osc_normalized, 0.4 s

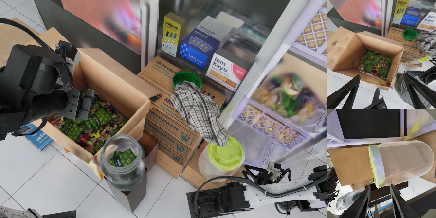R 107 -458 401, 81 49 -32, -29 -12 -95, 41. L 256 111 830, 63 -29 -72, -43 -90 -1, 91. Camera -81 -10 1297, 49 -15 -86, -16 -98 8

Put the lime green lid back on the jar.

[-0.029, -0.024, 0.012, 0.018, -0.050, 0.012, 0.04, 0.000, 0.000, 0.000, 0.000, 0.000, 0.000, -1.00]
